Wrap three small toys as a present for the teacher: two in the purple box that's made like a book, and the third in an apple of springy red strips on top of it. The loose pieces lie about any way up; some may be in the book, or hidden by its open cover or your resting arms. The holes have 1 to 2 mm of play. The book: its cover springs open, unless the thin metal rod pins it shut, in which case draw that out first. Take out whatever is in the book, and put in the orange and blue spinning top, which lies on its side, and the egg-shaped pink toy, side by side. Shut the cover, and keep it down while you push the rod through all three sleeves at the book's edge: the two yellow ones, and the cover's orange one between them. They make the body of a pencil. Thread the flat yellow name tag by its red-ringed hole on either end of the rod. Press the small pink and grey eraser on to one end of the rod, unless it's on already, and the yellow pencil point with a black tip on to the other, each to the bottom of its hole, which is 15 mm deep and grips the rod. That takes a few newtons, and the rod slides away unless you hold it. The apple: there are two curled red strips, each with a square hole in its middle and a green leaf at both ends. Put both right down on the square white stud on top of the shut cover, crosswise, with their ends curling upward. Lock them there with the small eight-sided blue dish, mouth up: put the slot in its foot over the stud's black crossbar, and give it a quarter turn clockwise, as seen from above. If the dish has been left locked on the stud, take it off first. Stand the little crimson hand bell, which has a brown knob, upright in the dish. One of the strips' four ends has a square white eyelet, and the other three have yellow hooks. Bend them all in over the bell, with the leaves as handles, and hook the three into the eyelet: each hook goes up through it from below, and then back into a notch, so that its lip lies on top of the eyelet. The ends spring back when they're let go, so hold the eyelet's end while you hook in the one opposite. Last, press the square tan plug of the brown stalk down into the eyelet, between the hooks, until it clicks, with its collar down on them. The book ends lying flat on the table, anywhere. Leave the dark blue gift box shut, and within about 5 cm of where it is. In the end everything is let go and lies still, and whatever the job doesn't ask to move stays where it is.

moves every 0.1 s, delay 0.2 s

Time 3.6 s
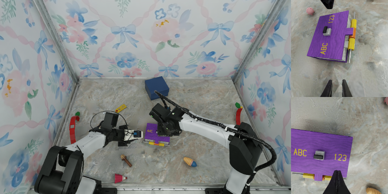C552 R525701349499596527600502498000 L489707345572567521497533405017

R500502497 L510501489497509500500
L509500490497508500500
L507499491497507499500
L505497493497505499500
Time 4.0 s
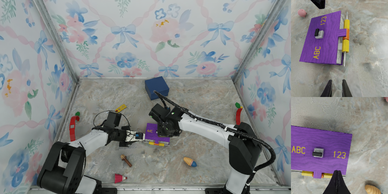C552 R525701348500597525600500498000 L491709343571568516490532406017

L504497494497504499500
L504496494497503498500
L504497494497503498500
L504497494498502498500
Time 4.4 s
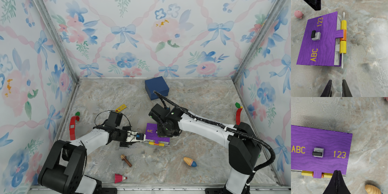C552 R525701348500597525600500498000 L491709343571569514488532406017

L504498495498502498500
L503498496
L502498498
L501498500
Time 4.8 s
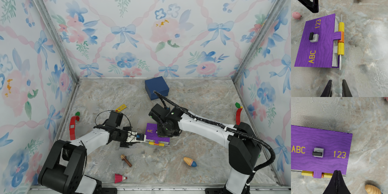C552 R525701348500597525600500498000 L492708341572569511486530406017

hold
hold
hold
hold
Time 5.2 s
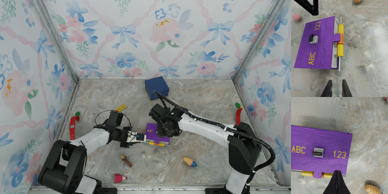C552 R525701348500597525600500498000 L492708341573568511486530405017

hold
R499504501 L504503499501501500495
R498508501 L508506498501502500495
R498513500 L510509498
R499517499501500500500 L510511500
R501519497 L508512502
